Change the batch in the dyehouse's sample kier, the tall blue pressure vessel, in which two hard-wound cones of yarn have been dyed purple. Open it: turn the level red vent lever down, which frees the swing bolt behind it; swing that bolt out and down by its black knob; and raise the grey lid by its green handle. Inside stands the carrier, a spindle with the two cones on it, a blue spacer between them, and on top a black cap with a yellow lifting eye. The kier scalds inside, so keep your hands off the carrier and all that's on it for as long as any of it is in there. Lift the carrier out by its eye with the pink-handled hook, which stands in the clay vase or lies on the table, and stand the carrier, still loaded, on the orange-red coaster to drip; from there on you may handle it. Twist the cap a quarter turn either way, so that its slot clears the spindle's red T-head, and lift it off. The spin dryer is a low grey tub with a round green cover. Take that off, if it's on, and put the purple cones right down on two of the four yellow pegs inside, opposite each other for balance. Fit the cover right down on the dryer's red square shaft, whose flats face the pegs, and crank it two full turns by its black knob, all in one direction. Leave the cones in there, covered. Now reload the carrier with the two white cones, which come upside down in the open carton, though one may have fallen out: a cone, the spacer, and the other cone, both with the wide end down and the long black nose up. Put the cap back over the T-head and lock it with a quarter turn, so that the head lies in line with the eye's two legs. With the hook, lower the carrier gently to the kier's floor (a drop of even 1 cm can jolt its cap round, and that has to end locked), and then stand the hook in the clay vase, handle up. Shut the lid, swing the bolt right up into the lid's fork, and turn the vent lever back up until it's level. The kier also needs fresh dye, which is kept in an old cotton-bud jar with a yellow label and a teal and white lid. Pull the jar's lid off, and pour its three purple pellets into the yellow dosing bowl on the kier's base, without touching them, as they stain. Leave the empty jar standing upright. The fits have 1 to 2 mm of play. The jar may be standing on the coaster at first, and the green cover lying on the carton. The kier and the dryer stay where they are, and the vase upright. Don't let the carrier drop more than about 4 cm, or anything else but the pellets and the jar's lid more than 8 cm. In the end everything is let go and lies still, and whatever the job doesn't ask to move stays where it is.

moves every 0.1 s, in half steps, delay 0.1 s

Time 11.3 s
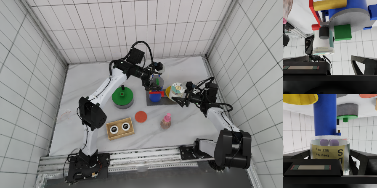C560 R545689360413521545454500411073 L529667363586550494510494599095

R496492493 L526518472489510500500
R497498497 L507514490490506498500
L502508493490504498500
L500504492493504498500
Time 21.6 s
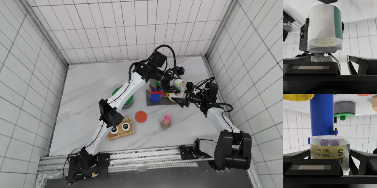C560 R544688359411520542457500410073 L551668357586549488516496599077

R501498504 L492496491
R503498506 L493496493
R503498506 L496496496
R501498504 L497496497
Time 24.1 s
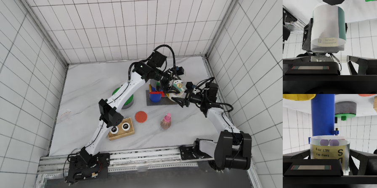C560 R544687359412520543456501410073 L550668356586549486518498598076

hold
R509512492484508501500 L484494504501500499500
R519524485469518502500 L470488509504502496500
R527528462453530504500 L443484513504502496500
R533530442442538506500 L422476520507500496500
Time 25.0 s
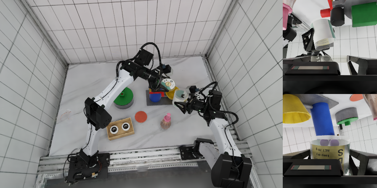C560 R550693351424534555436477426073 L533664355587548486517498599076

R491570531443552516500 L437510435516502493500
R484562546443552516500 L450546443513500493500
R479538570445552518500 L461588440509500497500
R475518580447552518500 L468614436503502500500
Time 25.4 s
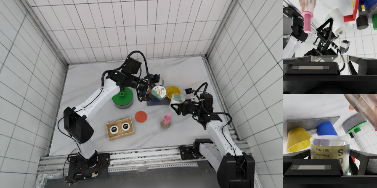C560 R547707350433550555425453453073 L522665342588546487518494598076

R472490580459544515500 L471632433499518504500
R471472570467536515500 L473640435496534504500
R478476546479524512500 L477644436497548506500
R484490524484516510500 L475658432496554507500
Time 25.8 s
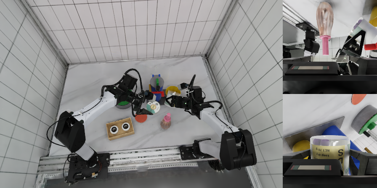C560 R542711359441562551422441481073 L516685331586547479526495596076

R490494507493510507500 L478664432496556510500
R493490507497506506500 L478660435498558510500
R494484508503504506500 L485644445498552507500
R494484508504502504500 L489632452496544507500
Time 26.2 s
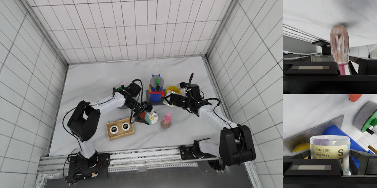C560 R541712360442565549422438489073 L513708324576550459550495586076

R496484510504502504500 L493598467496530504500
R496484510506502503500 L493572476496518504500
R496484510506500503500 L490546481493510504500
R496484510506500503500 L492536483491506506500
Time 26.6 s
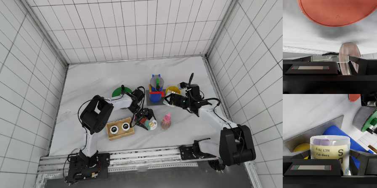C560 R541712360442565549422438490073 L514722321570551450562492578076

R496484510506500503500 L489532480487504510500
R496488507 L488530479486502511500
R496492504 L486528477484502513500
R497494503 L486528477484502513500
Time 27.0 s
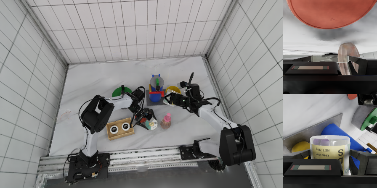C560 R541711361442564550423437489073 L514723322570551451563489577076

R499496501 L485528476483502514500
L485528476483502514500
L485524476484502513500
L488514481487502510500
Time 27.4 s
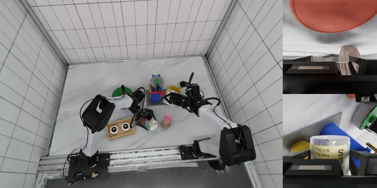C560 R540710361441563551423437489073 L514725321569551449563492577076

L492504489491502506500
L494502494
L499498499
L503496503
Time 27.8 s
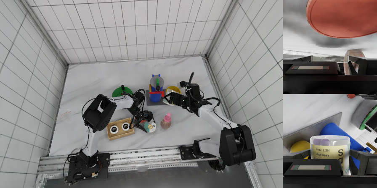C560 R540710361441563551423437489073 L512727319566551446564499577076

L504496504
L504496504
L504496504
L504496504
L504496504
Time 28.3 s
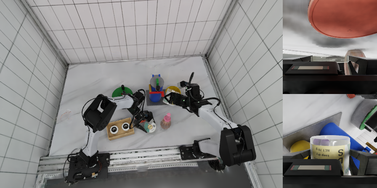C560 R540710361441563551423437489073 L512727319566551445564499577076

L503498503
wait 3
L501502504
L501506504503498497500
L501512504
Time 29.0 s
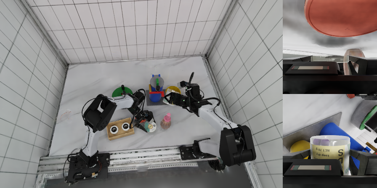C560 R540710361441563551423437489073 L512726319567551446564498577076

L500518503
L499524499
L496530496
L493526493
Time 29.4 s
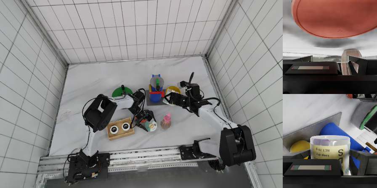C560 R540710361441563551423437489073 L514727321568551447564494577076

L492524491
L492524491
L492526491496500504500
L492530491494500506500
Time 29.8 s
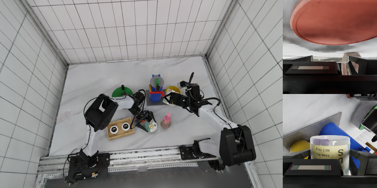C560 R540710361441563551423437489073 L513730320568551447564494577076

L492524491494500506500
L493516493
L493512496
L493512496
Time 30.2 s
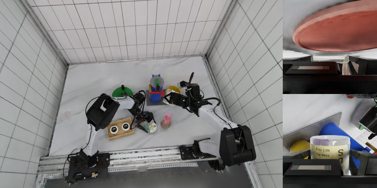C560 R540710361441563551423437489073 L513732320568550446564496577076

L493512496
L493512496
L493512496
L493512496
L493510496
L500500500500500500500
L500500500
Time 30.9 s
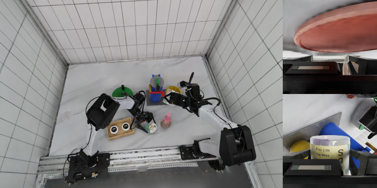C560 R540710361441563551423437489073 L513732319568549446564497577076

hold
hold
L500500503500500500520
L499500501500500500520
L500500500500500500513
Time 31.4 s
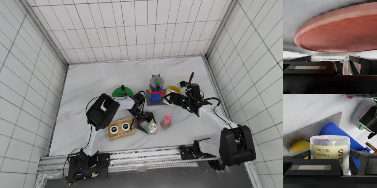C560 R540710361441563551423437489073 L513732319568549445564497577088

hold
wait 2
R502502493490498504500 L499486501500500503500
R500504486479496510500 L499470499499500504500
R500502483466496517500 L493440504496494507500
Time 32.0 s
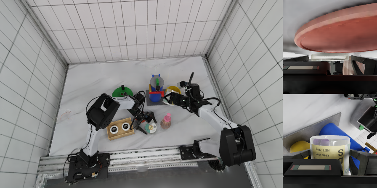C560 R540710360440563550424436488073 L513732319568549445564498577095

R500502486454498522500 L490408513497490508500
R502504487447498523500 L478372524496474513500
R502504484443498525500 L463352533490460518500
R502502482442498526500 L441352560488448520500
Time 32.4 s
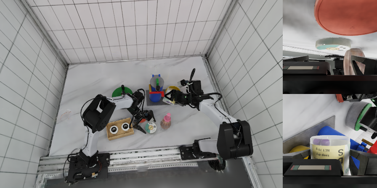C560 R540708361434564539430428499073 L511722320568551448560502580095

R502500482440498525500 L424368577486444520500
R502500482440498525500 L411398592483442520500
R502498482442496526500 L407412602484442515500
R504498482440498527500 L402428603483444514500
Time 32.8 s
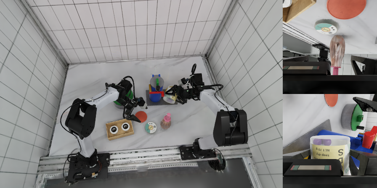C560 R540706362427563524438423516073 L500704333577554466534510593095

R506498480439498529500 L401438605483444511500
R506494480439496529500 L400444606484444510500
R505490479439496529500 L400452606484444507500
R504484482437496530500 L399462609483444505500
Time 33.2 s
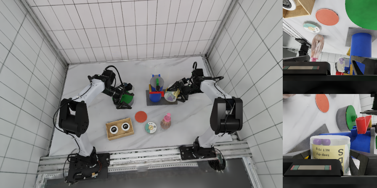C560 R541705364420559510447422535073 L484697351581556486504517598095

R504480482437498530500 L398468613483442505500
R507480485437500530500 L398472619486440503500
R507480485437500530500 L395470624490440501500
R506486486443498525500 L394470629490440498500
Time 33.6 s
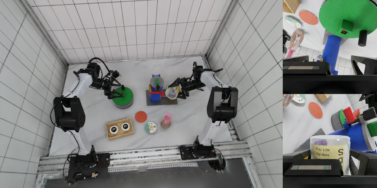C560 R542702367414551498455427551073 L467694369581558506475525593095

R504490487449498522500 L391470631492438497500
R503494486460498516500 L391472629490438496500
R502496487467500512500 L389472627490436493500
R502496484474502511500 L388472629492436491500
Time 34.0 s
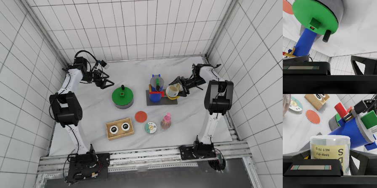C560 R543702369411545489458432560073 L450693388577558527448532579095

R502496482476502510500 L385472629493434490500
R502496482477502508500 L382472628494434489500
R502498482477502508500 L381470630496434487500
R502498484479502510500 L381472627495434486500
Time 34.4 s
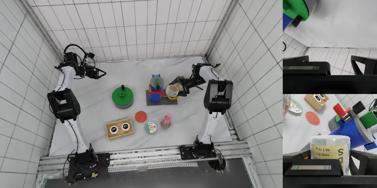C560 R543702369411544488459433561073 L433693406568558545428540557095

R503500483480502508500 L382472623496434484500
R502500484482502507500 L397472606497442483500
R500494486484502504500 L408468592500450486500
R499494487489500503500 L435464568504464490500
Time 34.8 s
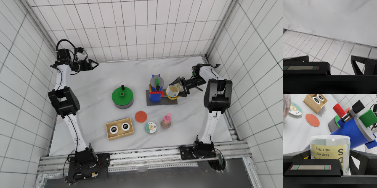C560 R543702369410541487461435565073 L417695423557557559419549531095

R499496490491500503500 L457460550507476493500
R500500494 L476460529509486497500
L481460521510490499500
L484464513510492502500
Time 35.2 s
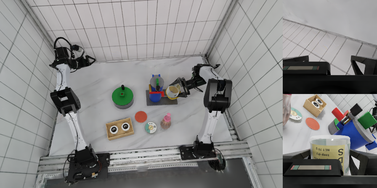C560 R543701367409539485462437568073 L412695429553555564418553522095

L486464511510494502500
L486464511511494503500
L486464511511494503500
L486466511510496504500
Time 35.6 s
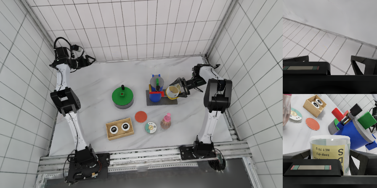C560 R543701367409539485462437568073 L412695429553555565419554520095

L489468508510496504500
L491470506508498503500
L497482503
L500484500
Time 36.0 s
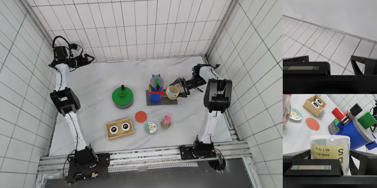C560 R543701367409539485462437568073 L410693431551554567418553520095

L501484499
L501484499
L501486499
L501486499
L501486499
L501490499
L501496499
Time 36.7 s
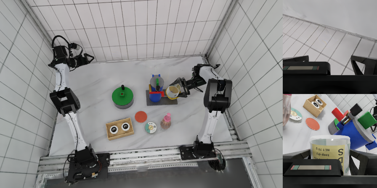C560 R543701367409539485462437568073 L410691431551553568417552521095

hold
L500506500
L500506500
L501506499
L500506500
L500506500
L500506500
R497512503514498492500 L500506500
R494524506529498483500 L500506500
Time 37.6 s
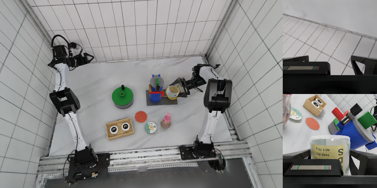C560 R543701368409539486462436567073 L410690431551552569417552521095

R491526506548498472500 L500506500
R494512508567502466500 L501506499
R490498510580502461500 L501508499
R491496514583504462500 L501508499
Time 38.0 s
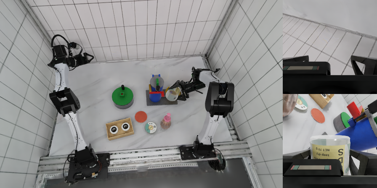C560 R543707365413549493455430556073 L410690431550552569417552522095

R493498518581506460500 L501508499
R495498521580508461500 L501508499
R497492525580510461500 L500508500
R500486531584510463500 L501508499
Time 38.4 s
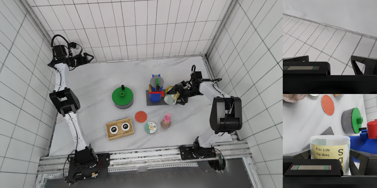C560 R541710360423563511442424531073 L410690431550552569417552522095

R502480537587510463500 L500508500
R504474541590508463500 L500506500
R504474538585508464500 L500506500
R504474533583506464500 L500506500
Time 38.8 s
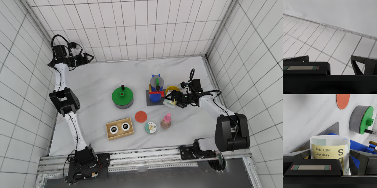C560 R541713358435568532430429507073 L410690431551553568417552521095

R537460506577504464500 L500506500
R571444487571504464500 L501506501
R588412481577500467500 L501506501
R591402479578496469500 L500506500
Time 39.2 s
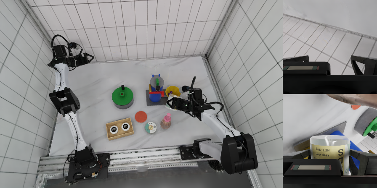C560 R546712353445565552420442487073 L410690430551553568417552521095

R589404477580492467500 L500504500
R584406477581488466500 L501504501
R592398491590488460500 L500504500
R599386504598488452500 L500506500
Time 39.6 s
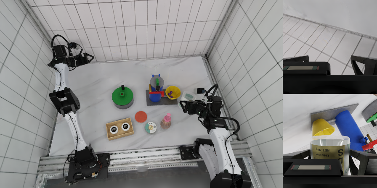C560 R564698351456548576412463472073 L410690430551553568417552521095

R606402523593492446500 L500504500
R606414537590494440500 L500504500
R601430564573496446500
R601440586557498453500
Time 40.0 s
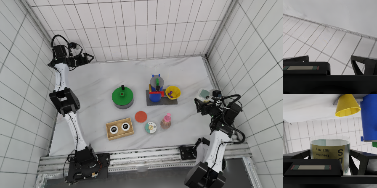C560 R583690353467529590406487469073 L410690430551553568417552521095

R583458611546502464500
R570468627540504469500
R555478637539506474500
R546480642537508475500
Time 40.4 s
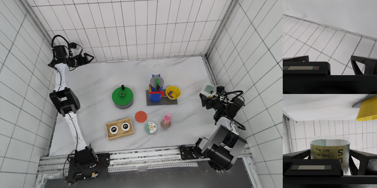C560 R596700369467525591406494467073 L410691430551553568417552521095

R535492642534510481500
R528500640531510483500
R519504629531508486500
R517508618530506488500
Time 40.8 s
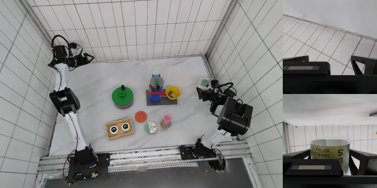C560 R598713388466525590406496465073 L410691430551553568417552521095

R516502579524506490500
R515500550518506493500
R514484528517508495500
R511476526517506495500
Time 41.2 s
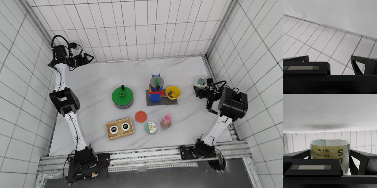C560 R598724397465526590406496465073 L410691430551553568417552521095

R511466526517506495500
R511458526518506493500
R511454526518506493500
R511454526518506493500
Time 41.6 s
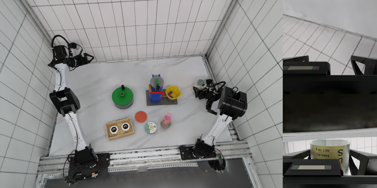C560 R598726397465527590406495465073 L410691430551553568417552521095

R511454526518506493500
R511454526518506493500
R510458521518506493500
R505466514514504495500
R504476507510502496500
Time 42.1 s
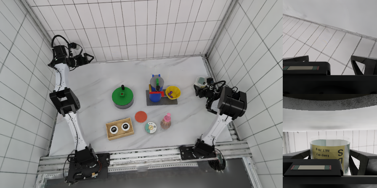C560 R600722399467523592406499467073 L410691430551553568417552521095

R503486503506502497500
R501490501
R501494501
R500496500
